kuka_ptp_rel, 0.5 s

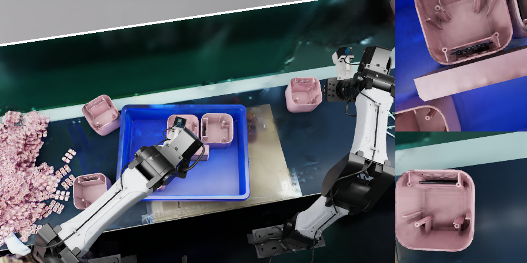R joints -30 108 98 -59 -13 -20, 398 -499 161, 42 2 -91, -12 -99 -8, 25. L joints -54 106 97 -65 -14 -27, 272 -2 164, 36 -8 -93, -42 -90 -9, 0. Camera 45 -34 1051, 31 -5 -95, -17 -99 0

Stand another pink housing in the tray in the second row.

R: GRIP(25.9)
L: PTP_REL {A1 14.12, A2 -6.23, A3 -8.56, A4 5.55, A5 11.08, A6 24.39}
